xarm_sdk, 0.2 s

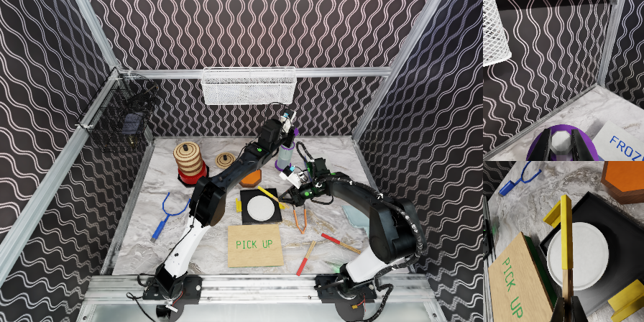R 293 -100 111, 4 79 -61, 72 -45 -54, 6. L 544 -150 263, 76 -63 -17, -64 -77 0, 18. Camera -124 53 879, 62 1 -78, 0 -100 -1
right.set_servo_cartesian([292.9, -100.0, 110.6, -138.4, -35.9, 30.5])
right.set_gripper_position(55)
left.set_servo_cartesian([543.9, -150.0, 262.7, 179.7, -80.1, -39.4])
left.set_gripper_position(166)

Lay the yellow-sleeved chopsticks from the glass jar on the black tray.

right.set_servo_cartesian([302.1, -87.7, 81.2, -150.9, -40.1, 47.3])
right.set_gripper_position(23)
left.set_servo_cartesian([545.6, -148.1, 263.4, 180.0, -80.3, -39.6])
left.set_gripper_position(128)
